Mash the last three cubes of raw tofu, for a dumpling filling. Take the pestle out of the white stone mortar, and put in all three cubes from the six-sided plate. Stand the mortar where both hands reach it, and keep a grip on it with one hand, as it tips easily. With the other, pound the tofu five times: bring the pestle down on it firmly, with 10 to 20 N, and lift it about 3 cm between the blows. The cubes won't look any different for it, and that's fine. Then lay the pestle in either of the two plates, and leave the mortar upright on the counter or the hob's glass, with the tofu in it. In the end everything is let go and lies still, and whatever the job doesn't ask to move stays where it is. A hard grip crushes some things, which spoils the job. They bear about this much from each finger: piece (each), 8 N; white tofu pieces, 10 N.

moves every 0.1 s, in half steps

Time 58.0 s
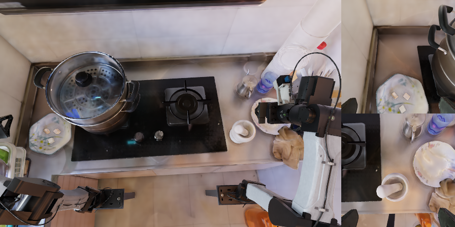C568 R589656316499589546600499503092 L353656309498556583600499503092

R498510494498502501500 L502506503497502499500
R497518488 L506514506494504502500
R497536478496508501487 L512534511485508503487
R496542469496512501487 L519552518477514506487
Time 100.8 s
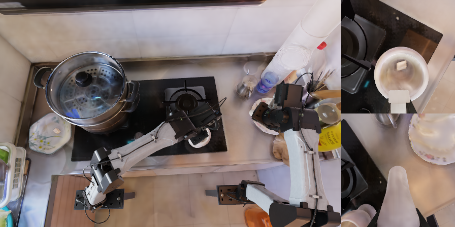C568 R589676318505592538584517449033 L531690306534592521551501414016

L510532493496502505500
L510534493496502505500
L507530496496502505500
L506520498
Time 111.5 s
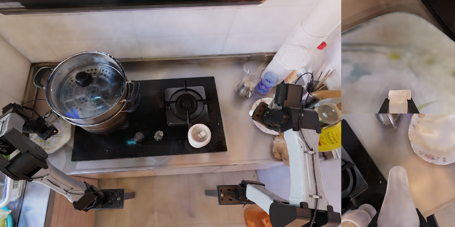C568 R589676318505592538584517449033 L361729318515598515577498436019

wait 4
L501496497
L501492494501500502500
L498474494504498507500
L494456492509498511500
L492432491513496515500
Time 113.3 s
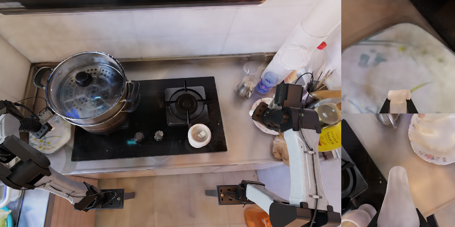C568 R589676318505592538584517449034 L360716318506597523576510436017

L496484486
L496490491
L500498493
L502502496
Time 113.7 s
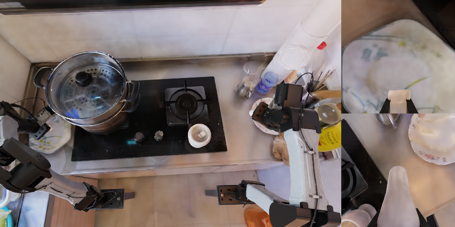C568 R589676318505592538584517449034 L360715317505597524577511437017

hold
hold
hold
L498496494498502501500
L498492487498504504500
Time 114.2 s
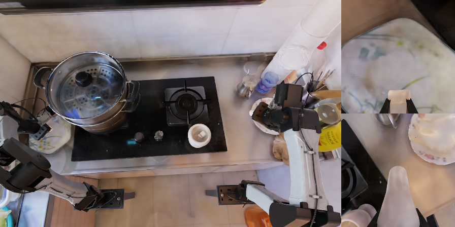C568 R589676318505592538584517449034 L360715316505597523577510437017

L499484467493512507500
L501480448489522512500
L515476415481534515500
L530476391476544518500
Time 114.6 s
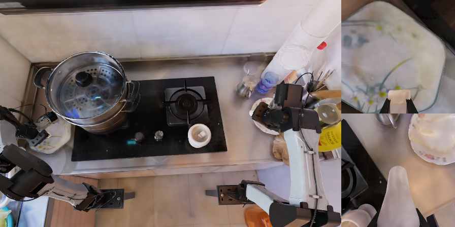C568 R589676318505592538584517449034 L361712308504598517571509431017

L550476377477550520500
L562476377480554521500
L584478395486552519500
L597482415492550517500
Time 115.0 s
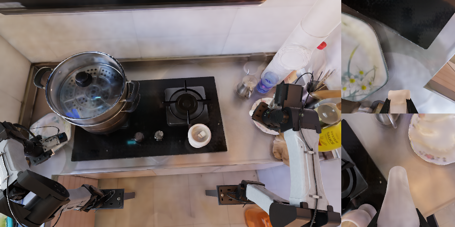C568 R589676318505592538584517449034 L375705285496600507550508414017

L616486451497548514500
L634488480501550509500
L647490507501550502500
L655490519502548496500
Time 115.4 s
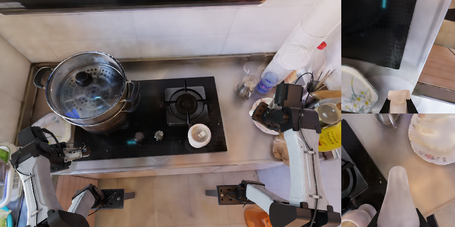C568 R589676318505592538584517449034 L399701281493599511520512403017

L659486525500538493500
L661484524499528488500
L659476521500512486500
L657464522503500486500
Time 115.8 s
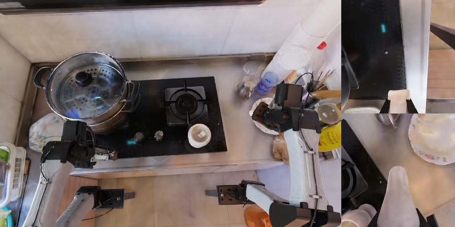C568 R589676318505592538584517449034 L427699284501599511493511401017

L659450525505486482500
L661450524503474479500
L661452522499458477500
L663454520497450473500
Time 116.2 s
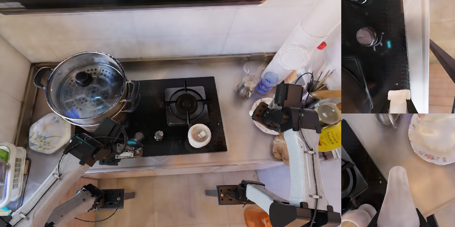C568 R589676318505592538584517449034 L453692286509599513496514401017

L665462524494444473500
L672468529495442472500
L675480534492444474500
L676490536492446477500
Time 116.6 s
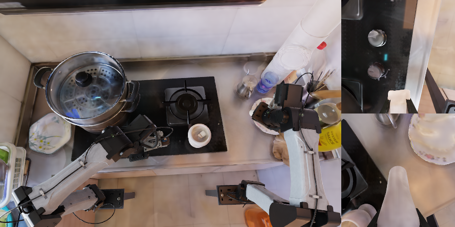C568 R589676318505592538584517449034 L480688290518597515519511403017

L677504545491452480500
L680514550492456481500
L680520553494464484500
L679524551494470484500
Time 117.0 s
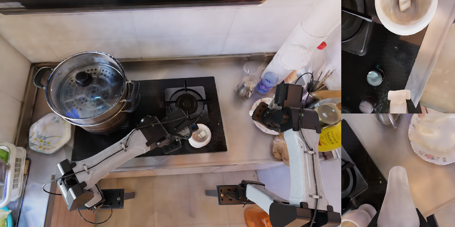C568 R589676318505592538584517449034 L508690298523596515537506407017

L660522544496474486500
L637522536494478487500
L597518519493480493500
L567520506492484498500
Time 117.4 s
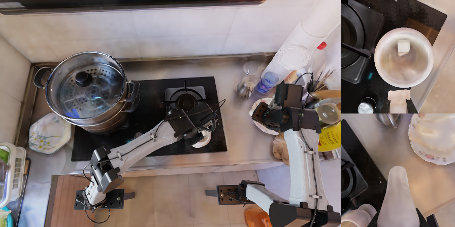C568 R589676318505592538584517449034 L526692304526595515547502412017

L542516498494488499500
L531514496497494499500
L524514496
L524516496
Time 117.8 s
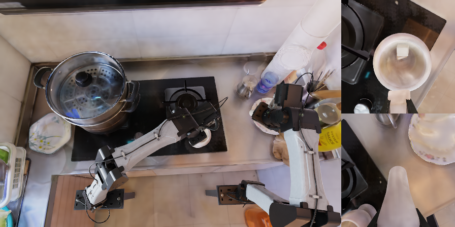C568 R589676318505592538584517449034 L528692305526595515550500414017

L523518494
L523520494
L518516495
L511508498
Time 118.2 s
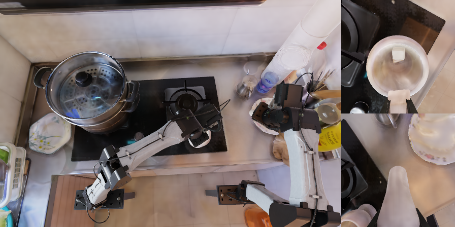C568 R589676318505592538584517449034 L530695304525596514550500413017

L506500501
L503496501
hold
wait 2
L504510502
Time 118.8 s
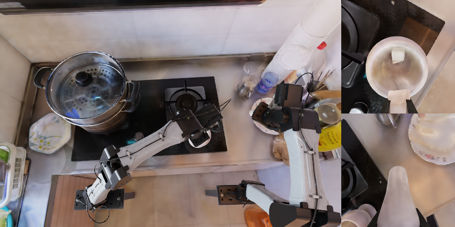C568 R589676318505592538584517449034 L530694304525596514550500414017

L505522504498500501500
L508548504496500508500
L509576506492500513500
L509586506491500516500
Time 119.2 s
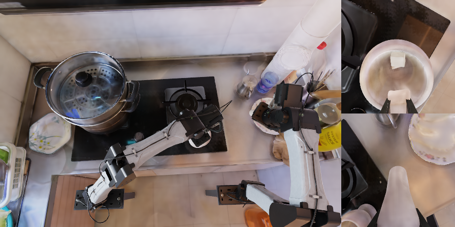C568 R589676318505592538584517449034 L532702305521597512550500414017

L506580506492500513500
L505552504496500508500
L505530504
L501512502
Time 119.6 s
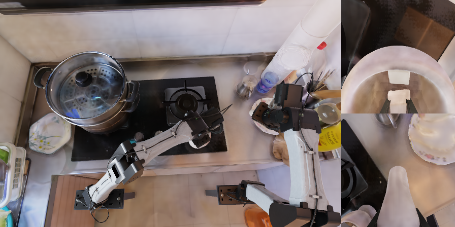C568 R589676318505592538584517449034 L533710305517598509550500414017

L501506502
L498508501499500503511
L497510499499500503511
L497494499500500500505
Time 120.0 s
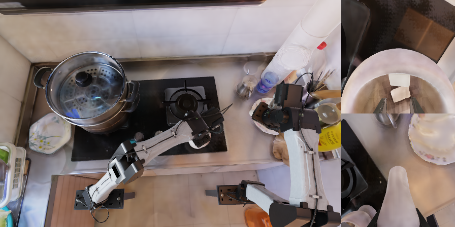C568 R589676318505592538584517449034 L533710305517598510550500414027

L496478498502500496500
L492436496507500488500
L488396493509500482500
L484382491513500479500
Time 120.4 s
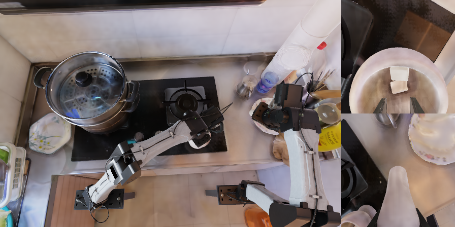C568 R589676318505592538584517449034 L533704306522597512550500414027

L481388489511500481500
L478432488506500491500
L481474489
L482498491
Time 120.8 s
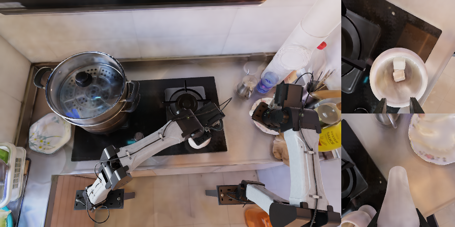C568 R589676318505592538584517449034 L533693305529594517550500414027

L484498491
L484498491
L488494493
L492490496
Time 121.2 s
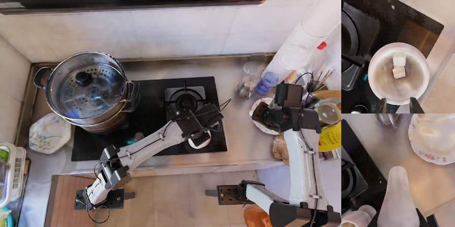C568 R589676318505592538584517449034 L531694304527595515550500414027

L496488498
L499488498
L499494498
hold
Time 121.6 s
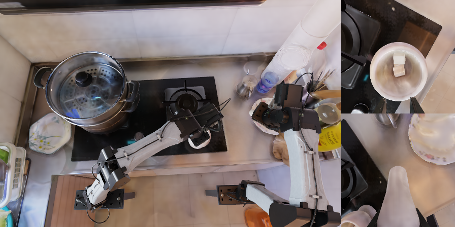C568 R589676318505592538584517449034 L531692304528595516550500414027

hold
hold
L477514487498500501507
L455524472498500504507
L429540456503500493520
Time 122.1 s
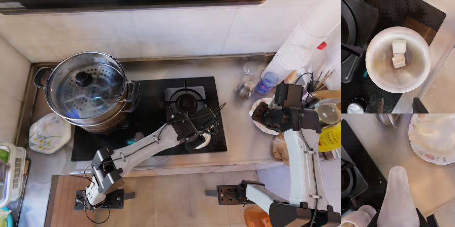C568 R589676318505592538584517449034 L525696301526595515550500414038

L415548449509500484517
L413572445515500473528
L428590454523500463520
L449620467524500460522
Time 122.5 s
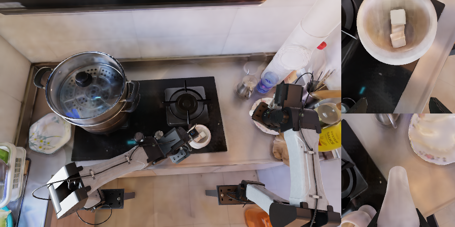C568 R589676318505592538584517449034 L515705294545586526550500413070

L463640477522500461514
L488638493522500464514
L502634503521500467508
L526598517520500465505
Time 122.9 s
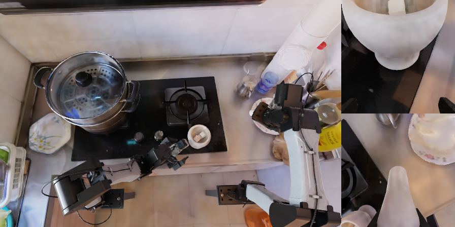C568 R589676318505592538584517449034 L516721294570558541550500413091

L534564523522500464500
L540504524524500460500
L534474523523500463500
L519484514513500479500
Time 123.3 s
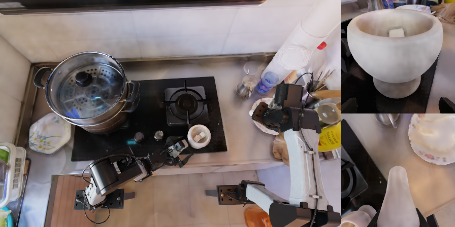C568 R589676318505592538584517449034 L523721299583529548550501413092

L510506508504500495500
L506518506
L506516506
L506516506
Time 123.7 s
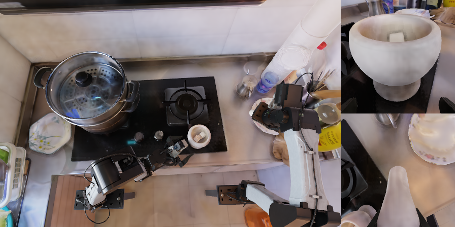C568 R589676318505592538584517449034 L524720299584526548550501413092

L506514506
L506510506
L506502506
L503500505
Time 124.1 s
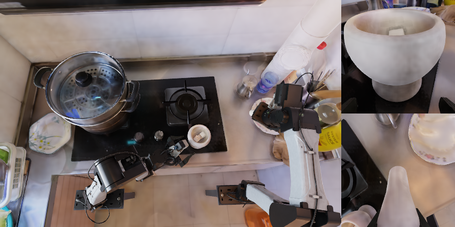C568 R589676318505592538584517449034 L524722299584526548550501413092

hold
hold
hold
R488500501498500501507 L504502507
R478498500498500504500 L511504509502498499500
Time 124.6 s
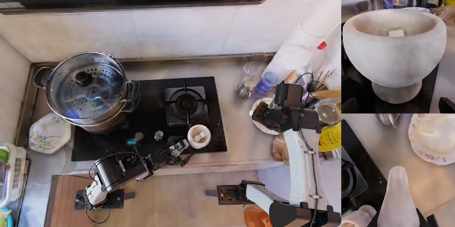C568 R589676318504592538584517449034 L525722300584526548550501413092

R451496495497504509500 L525506519502498496500
R425494493494508516500 L533510528502498496500
R402492484490520524500 L539506529503498493500
R392488476487534531500 L538502528503498493500
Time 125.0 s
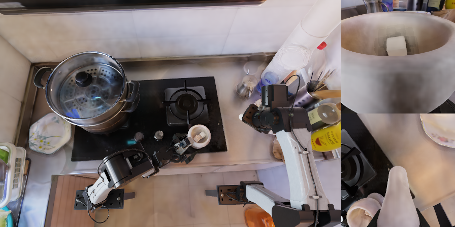C568 R579677315499594533583519447034 L531723303584523549550501413092

R385490472483548536500 L531502520503500493500
R381496467481558539500 L524502518
R382498464476560540500 L512502511
R382498461476560540500 L504502507
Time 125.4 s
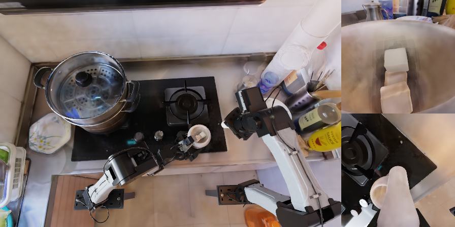C568 R560677308489596524567525431034 L536723306585519549550501413092

R389500468476550533500 L498504501
R396504471477538527500 L496506501
R417514484477526516500 L497506502498498501495
R431520491480516509500 L498506504498498501495
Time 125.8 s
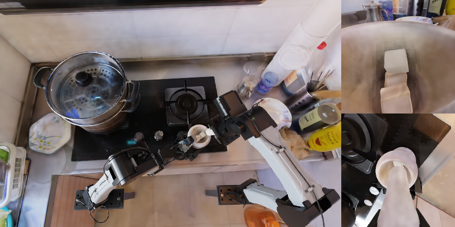C568 R544679302481597515551523417034 L536722306585518549550501413090

R452526504482510502500 L497506502498498501494
R465528509484506498500 L498506501498500501494
R476520511491504497500 L498504501498500501494
R481512511494500499500 L498504501498500501494
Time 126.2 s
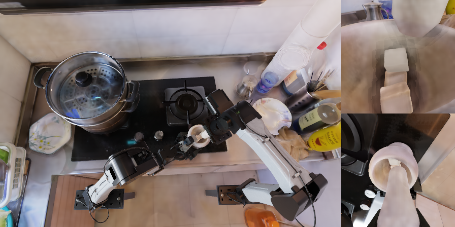C568 R539685302484599505547512413034 L536723306585519549550501413080

R484502508 L498504501498498501494
R486496507 L498504501498498501494
R486496507 L498504501498500501494
R486496507 L498504501498500501494
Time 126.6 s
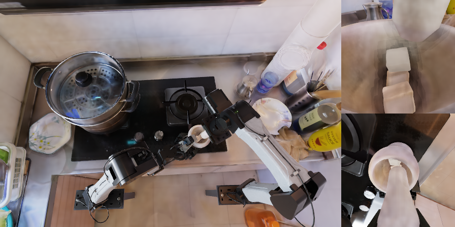C568 R539686302484599505547512413034 L536723306585519549550501414071

R486496507 L500502500500500500494
R486496507 L498502501500500500494
R488496503 L498500501500500500494
R491498501 L500500500500500500494
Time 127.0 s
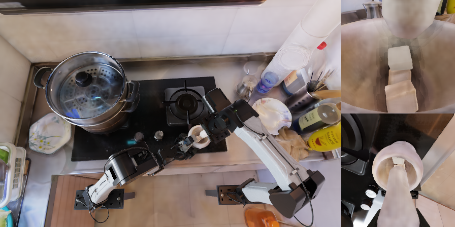C568 R538685303484599505548513413034 L536723306585519550550501414066

R496498501 L500500500500500500495
L499500503500500500495
L499500503500500500507
hold
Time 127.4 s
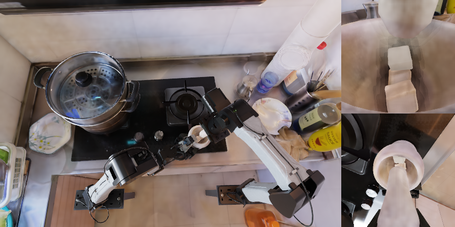C568 R538685303483598505548513413034 L536723306585519550550501414065

R491506497497496499490
R483510492494492499490
R482520495492492498490
R487526499491494497490
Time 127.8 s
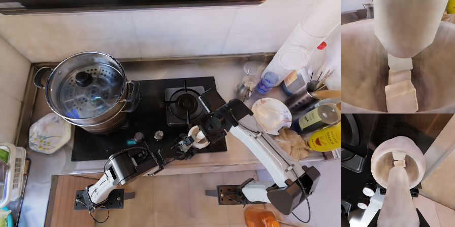C568 R535687303484599502550510414034 L536723306585519550550501414065

R490544507484496491490
R489558509479498487490
R492576510474498483490
R496584508472498480490
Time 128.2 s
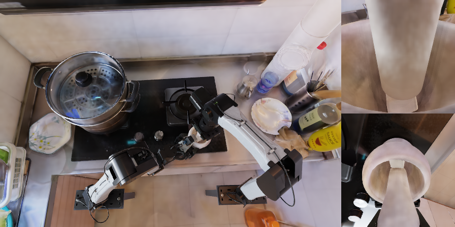C568 R533695304490599492551498414034 L536723306585519550550501414065

R499560503481498486490
R503558498483498490490 L502500496
R507542493490498492490 L503500493
R509526492497498495490 L503500493
R507528493497498495490 L501500494
R507528493495498496490 L502500496
R509528492495498496490
R509528492497498495490
R507528493497498495490
R509528492494498494490
R509528492494498494490
R507528493497498495490
R507528493497498495490
R509528492494498494490
R509528492494498494490
R507528493497498495490
R507528493497498495490
R511498488506498501490
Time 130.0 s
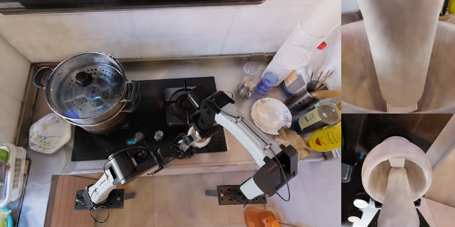C568 R532696305490599489551495414034 L535723307584519550551501414065

R515468483516498509490
R519448478522498512490
R521432474524498515490
R520454477516498509490
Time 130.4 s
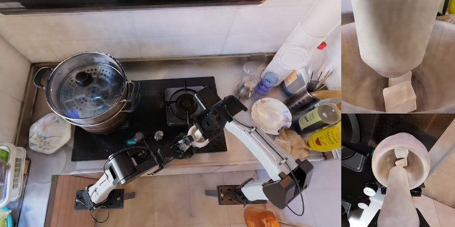C568 R533686304482598501551510414034 L535723307584519550551501414065

R517486482506498501490
R509540492488498489490
R504574499476498482490
R504602502466498475490
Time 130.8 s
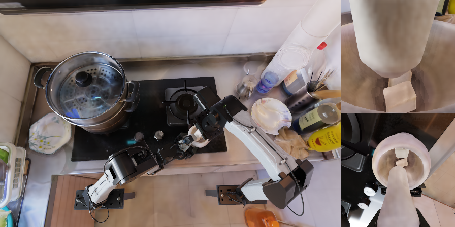C568 R533688305483599500551508414034 L535723307584519550551501414065

R504610502463498474490
R508572497476498482490
R510548493485498488490
R514508486501498497490
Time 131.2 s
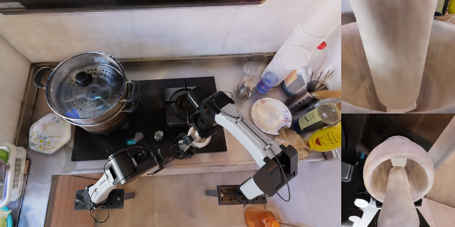C568 R532696306490599489551496414034 L535723307584519550551501414065

R517466482514498507490
R520446477521498513490
R523428473527498515490
R520452477518498509490
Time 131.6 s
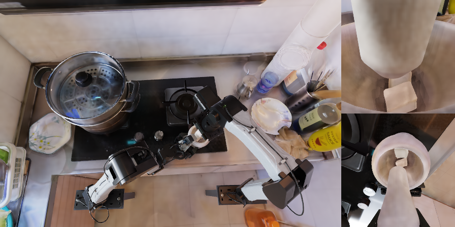C568 R533686304482598501551510414034 L535723307584519550551501414065

R517486482506498501490
R510540493488498489490
R504576502475498481490
R502604503466498475490
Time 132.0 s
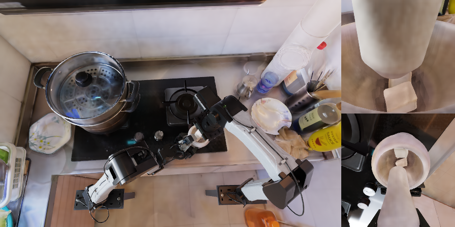C568 R532691305485599496551504414034 L535723307584519550551501414065

R504610502465498473490
R506568498479498483490
R509548496485498488490
R514508488501498497490
